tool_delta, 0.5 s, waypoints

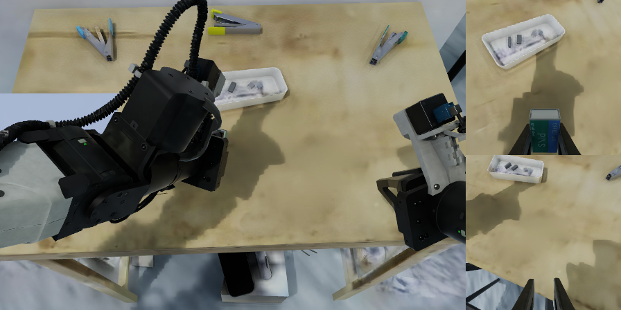R 200 433 183, -28 74 61, 92 2 39, 20. L -25 471 256, 38 74 55, 90 -17 -39, 25. Camera 555, 1 89 45, 100 -1 0

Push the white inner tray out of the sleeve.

R525449501523561511501 L544549478460519420497
